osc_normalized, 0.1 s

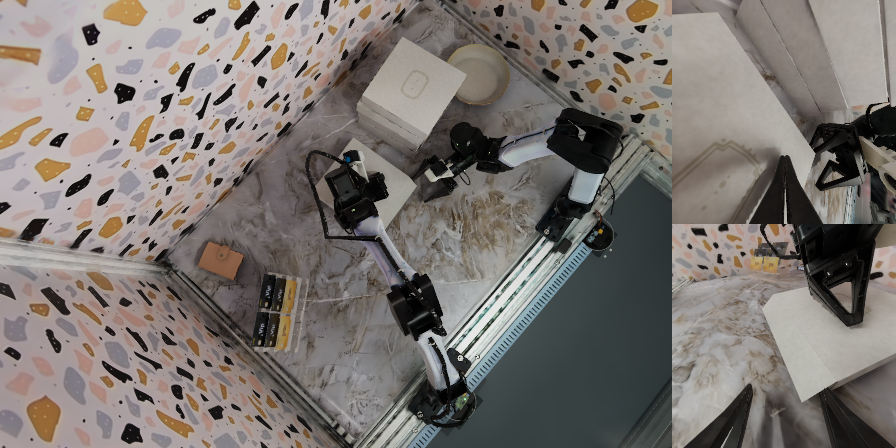R 354 -89 29, 29 88 -37, 94 -33 -7, 69. L 460 -37 57, -2 -79 -61, -50 -52 69, 0. Camera 367 282 1164, 10 -13 -99, -79 -62 0

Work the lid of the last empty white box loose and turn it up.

[0.000, -0.001, -0.002, 0.000, 0.000, 0.000, -0.48, 0.005, 0.000, 0.001, 0.000, 0.000, 0.000, 1.00]
